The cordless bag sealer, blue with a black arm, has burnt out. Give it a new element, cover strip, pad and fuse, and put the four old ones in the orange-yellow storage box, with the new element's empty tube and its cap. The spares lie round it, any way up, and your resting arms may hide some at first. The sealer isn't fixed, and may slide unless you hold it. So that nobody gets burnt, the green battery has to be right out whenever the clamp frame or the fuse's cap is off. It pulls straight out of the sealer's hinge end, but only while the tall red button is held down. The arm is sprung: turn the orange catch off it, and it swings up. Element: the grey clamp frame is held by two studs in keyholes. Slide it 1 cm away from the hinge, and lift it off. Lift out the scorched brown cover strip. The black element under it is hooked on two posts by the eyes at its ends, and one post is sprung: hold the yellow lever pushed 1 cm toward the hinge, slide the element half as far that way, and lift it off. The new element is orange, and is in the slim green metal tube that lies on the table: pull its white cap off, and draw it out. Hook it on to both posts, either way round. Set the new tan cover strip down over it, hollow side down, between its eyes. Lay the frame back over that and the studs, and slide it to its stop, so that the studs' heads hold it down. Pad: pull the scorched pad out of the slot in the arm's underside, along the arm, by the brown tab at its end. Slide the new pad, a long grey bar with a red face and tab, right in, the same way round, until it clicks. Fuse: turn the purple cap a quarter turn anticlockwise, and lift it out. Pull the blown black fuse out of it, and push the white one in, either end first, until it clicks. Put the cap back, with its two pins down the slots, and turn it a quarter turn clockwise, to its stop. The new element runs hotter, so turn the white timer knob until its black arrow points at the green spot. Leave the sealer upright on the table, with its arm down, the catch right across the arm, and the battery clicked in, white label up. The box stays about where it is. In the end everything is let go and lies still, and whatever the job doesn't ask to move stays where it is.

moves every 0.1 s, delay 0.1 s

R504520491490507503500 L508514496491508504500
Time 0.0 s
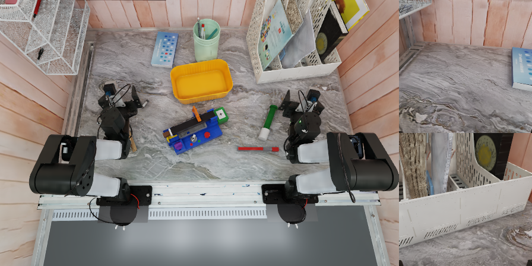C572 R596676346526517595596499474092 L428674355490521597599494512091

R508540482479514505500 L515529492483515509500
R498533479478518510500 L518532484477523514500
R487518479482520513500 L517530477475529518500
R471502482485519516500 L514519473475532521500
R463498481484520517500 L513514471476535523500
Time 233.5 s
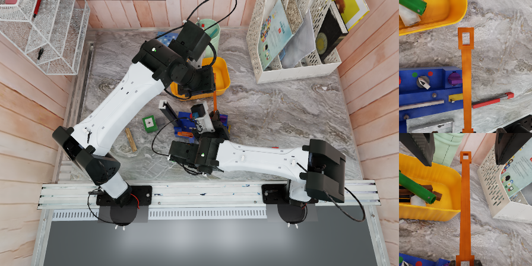C572 R514654319519532593590457496013 L511645334549586515587451496041

L508510511505496498500
L506509511504496499500
L504507510504496499500
L503511508503496500500
L502512507502496500500
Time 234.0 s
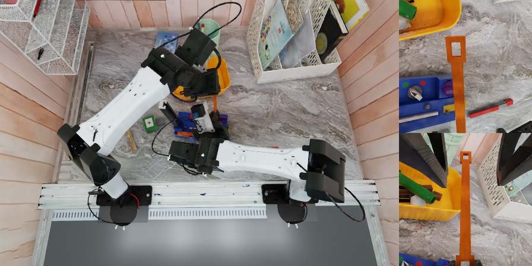C572 R514654319519532593590457496013 L514649336550585517586450495041

L502510507502496500500
L502508507502496500500
L501510507502496501500
L501509506502496501500
L501510507502496501495
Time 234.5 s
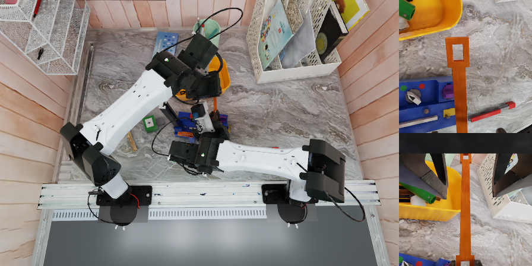C572 R514654319519532593590457496013 L515652336550585518586450495041

L501510507502496501495
L500508507501496501490
L500507506501496501490
L499507506501496501490
L499507506501496501495
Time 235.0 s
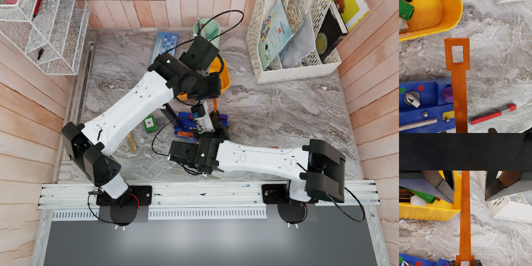C572 R514654319519532593590457496013 L516652336550584519586450495026

L499507506501496501500
L498507506501497501500
L499506505
L499504504
L499502503500498500495
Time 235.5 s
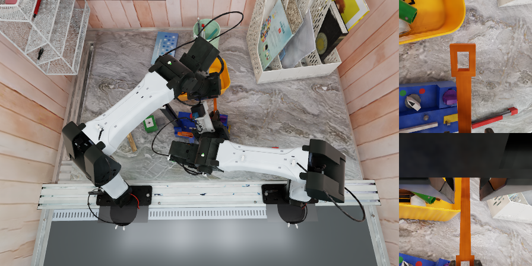C572 R514654319519532593590457496013 L516654337549584521587450496025

L499502501500499500495
L499502500499500501490
L500501500500500501490
L500500500500500500492
L500500500500500500494
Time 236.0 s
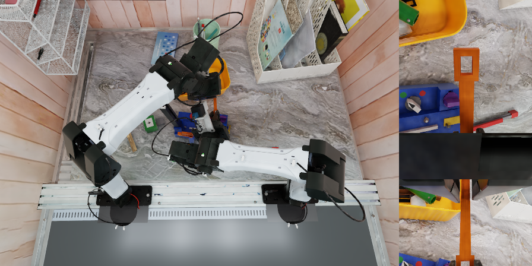C572 R514654319519532593590457496013 L516654338549585522587451497010

L501500500499500500495
L501500499499501500495
L501499499499501500495
L501499499500501500495
L501499500500501500505
hold
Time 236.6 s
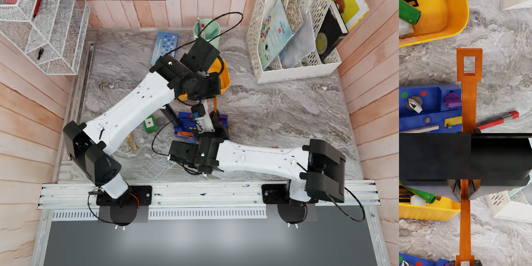C572 R514654319519533593590457496013 L515654338548585522587451498008

hold
hold
hold
R499499499501500500519
R500499499500500500519
R500499499500500500516
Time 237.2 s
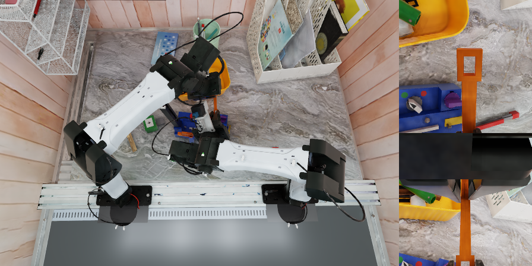C572 R514654319519533592590457496030 L516654338548585521587451498008

hold
hold
hold
R506500491499502499500
R512500483497504499500
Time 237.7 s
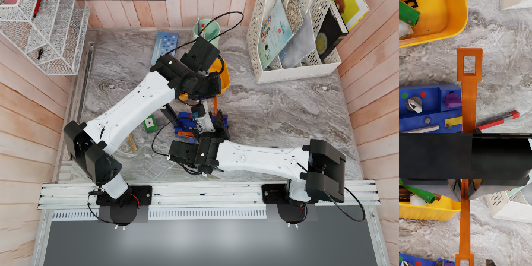C572 R514654318520533592590457496031 L516654338548585522587451497008

R506507470490503501500
R500516461483502503500
R508525460473504509495
R519531462466507513495
R528534466461507516492
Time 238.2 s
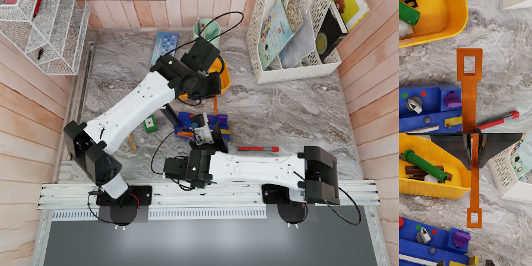C572 R513657306517551585593464503027 L516654338548585521587451497008

R530531465459506519494
R524531469458503522492 L495499495502511505500
R516532471458500523495 L491499491504523511500
R508532475459496525494 L492497491507533513500
R501529477460493528500 L495499491509539514500
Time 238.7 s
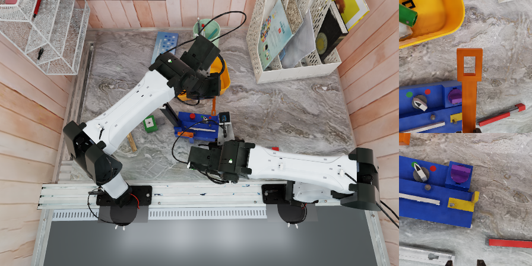C572 R525666298504586551600494504017 L515652336547587518588456481008

R496524483462491532493 L494511486508542515500
R493521487465489534495 L492520481506544515500
R489516494470488537495 L490525478505544516500
R486512499475487540500 L491526478505545515500
R484506510484486544500 L491526479506545515500
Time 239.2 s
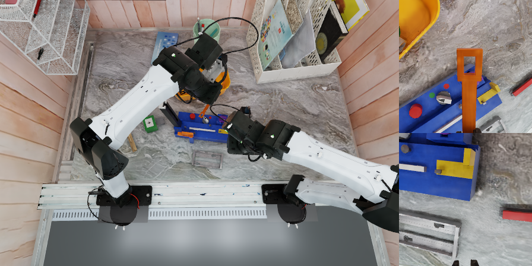C572 R532676298470595513595530495006 L513657330537593505572474436008

R483500519492486547500 L491526480506545515500
R486494530502488549500 L490528479506545516500
R488488538509490550500 L488530480506544518500
R496496542512495543495 L488531482507542518500
R503505543511500536495 L490530484508541517500
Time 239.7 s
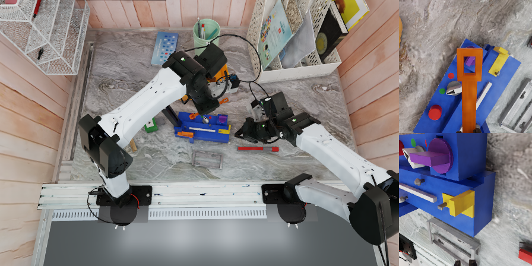C572 R537683313428569510567573487000 L511665323521598497526492404008

R493508524508497526500 L492537485507537514500
R481507508506493519500 L494544486506532513500
R477497499507491514500 L485550486502523511500
R483493498506493511500 L478550487500516510500
R491492498505496509500 L481538493500509507500
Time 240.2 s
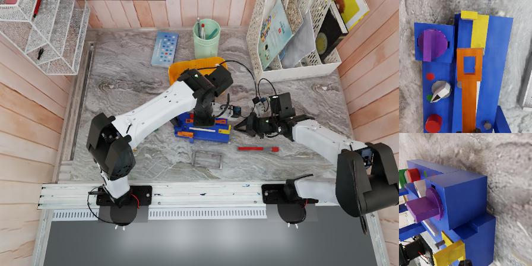C572 R534687318419557512556582489000 L505683315504600493493493400008

R494494497503496507500 L490521498502505503500
R495496495502496506500 L498507504503502500500
R495496495502496506500 L498505503
R496497495502497505500 L496504501
R498498496501498503500 L494504499
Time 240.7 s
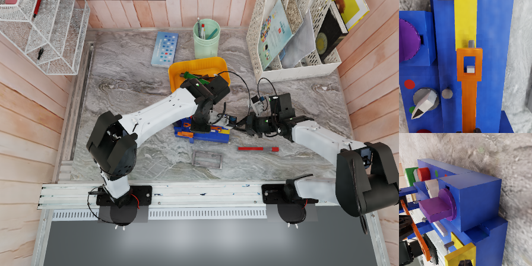C572 R533687317416554511553584492000 L505685316505600495490495401008

R499498499 L493504498
R500498500 L493504498
L492504498
L494503498
L496501499
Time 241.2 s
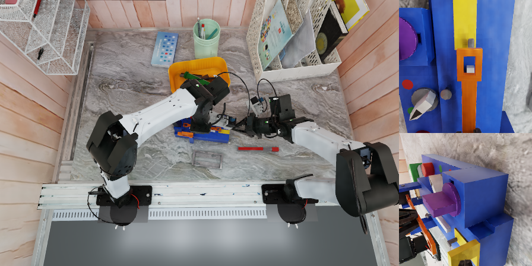C572 R533686317415552510551585492000 L504687315503600495490495401008

L498499500
L499498500
L499498500
L499498500
L500498500
L500497501
L500497501
L500498501
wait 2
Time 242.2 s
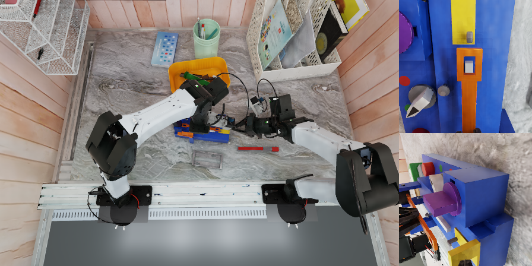C572 R533686317415552510552585493000 L503687315503600495490495401008

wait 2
R496499502
R493499503501501501500
R491498505 L500500500500500499500
R492498505
R492499504 L500503500
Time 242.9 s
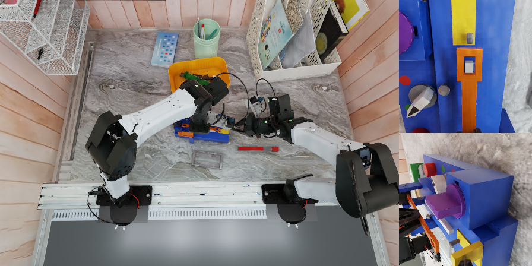C572 R532686317415552511552585494000 L503687315503600495490495401008

R490500503 L501505500
R488501502 L501507499
R491501502 L502505500
R494501502 L501504500
R496502501 L502503500
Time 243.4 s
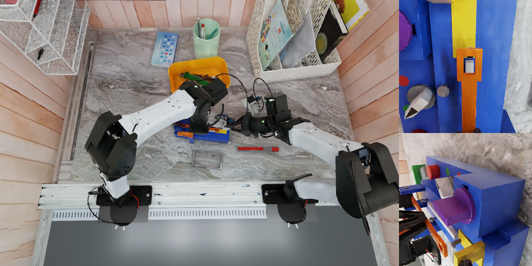C572 R529685318415552512552585494000 L503688315503600495491496401008

R496503501 L501503499
R496503501 L501503499
R497503500 L501503499
R498503500 L501502499
R499502500 L501502499
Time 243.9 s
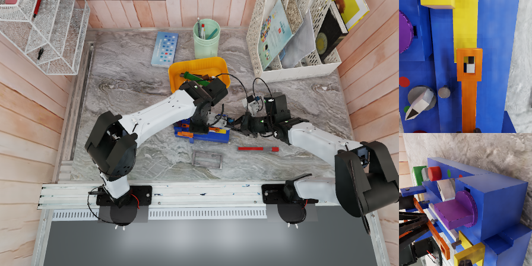C572 R529686318415552512551586494000 L503688315504600496491496401008

R499501499 L500502499
L500502499
hold
hold
hold
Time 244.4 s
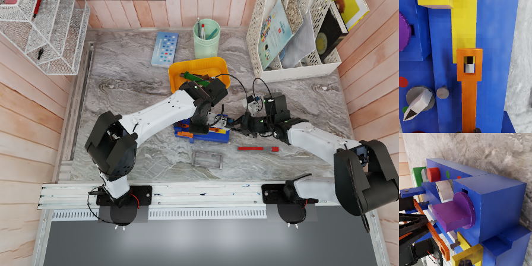C572 R529686318415551512551586493000 L503688315504600495490496401008

L501502499
L502503500500500499500
L501503500
L501502500
L501502500
L501504501
L501506500
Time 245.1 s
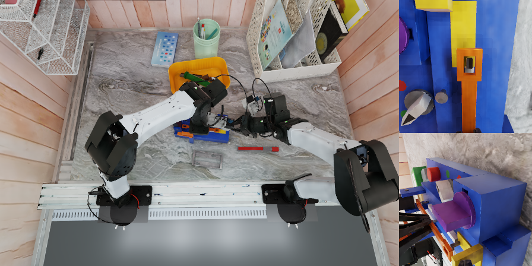C572 R529686318415551512551586493000 L503689315504600495490496401008

L501506501
L500507501
L501507501
L500506500
L501504501
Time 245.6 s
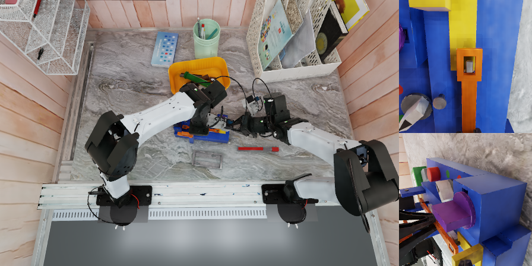C572 R529686318415551512551586493000 L503691315505600495490496401008

L501504501
L500503500
L500503500
L500503500
L500503500
